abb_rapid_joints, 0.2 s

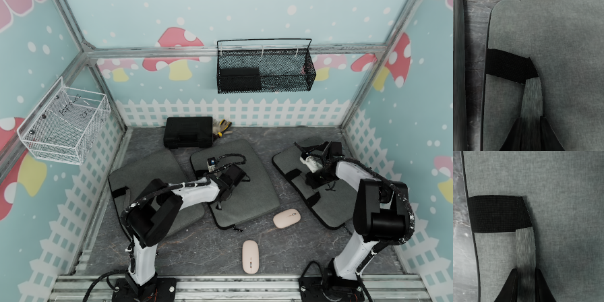R joints -6 103 66 -34 -12 -31, 388 -313 45, 33 16 -93, 45 -90 0, 14. L joints -44 112 71 -25 -35 -53, 377 83 44, 63 20 -75, 30 -95 0, 19. Camera -124 36 886, 63 0 -78, 0 -100 0
T_ROB_R: MoveAbsJ [-5.9,102.9,65.7,-34.3,-11.8,-30.9], vmax, fine, tool0;
T_ROB_R: g_MoveTo 14.3;
T_ROB_L: MoveAbsJ [-44.2,112.2,70.6,-24.8,-35.4,-53.2], vmax, fine, tool0;
T_ROB_L: g_MoveTo 18.7;

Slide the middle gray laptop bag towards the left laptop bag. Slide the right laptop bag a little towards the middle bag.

T_ROB_R: MoveAbsJ [-5.2,100.9,64.7,-35.8,-12.8,-33.0], vmax, fine, tool0;
T_ROB_R: g_MoveTo 0.0;
T_ROB_L: MoveAbsJ [-43.2,109.7,68.7,-26.1,-33.4,-51.6], vmax, fine, tool0;
T_ROB_L: g_MoveTo 0.0;
